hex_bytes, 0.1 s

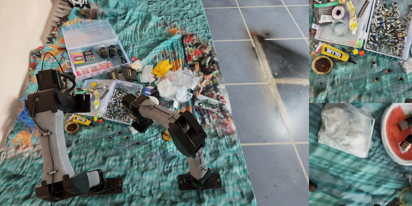R -66 904 371, 2 100 -1, 63 0 78, 28. L -319 658 375, -3 89 46, 100 1 4, 92. Camera 975, -1 87 50, 100 2 0

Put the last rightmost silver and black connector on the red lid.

7CA72E8098027FA62CA21800800800800800800000
